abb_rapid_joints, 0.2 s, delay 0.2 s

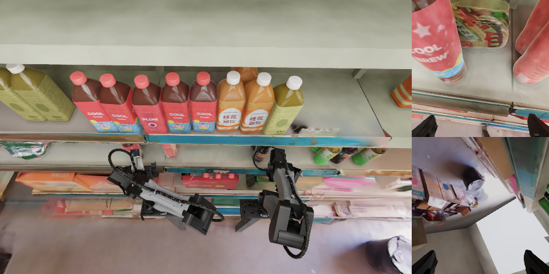R joints -12 54 21 -50 47 -65, 97 -376 394, -7 -74 -67, 79 -45 41, 92. L joints 66 32 22 -49 42 45, 164 323 438, 77 8 -63, 15 -99 5, 93. Camera -185 31 1297, 51 1 -86, 2 -100 0
T_ROB_R: MoveAbsJ [-12.0,53.9,20.9,-50.0,47.3,-65.4], vmax, fine, tool0;
T_ROB_R: g_MoveTo 91.7;
T_ROB_L: MoveAbsJ [66.4,32.3,22.3,-48.8,42.1,44.5], vmax, fine, tool0;
T_ROB_L: g_MoveTo 93.2;

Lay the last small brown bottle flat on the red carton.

T_ROB_R: MoveAbsJ [-21.6,59.6,24.6,-41.1,41.4,-62.8], vmax, fine, tool0;
T_ROB_R: g_MoveTo 93.2;
T_ROB_L: MoveAbsJ [79.0,52.8,27.5,-41.3,60.2,65.9], vmax, fine, tool0;
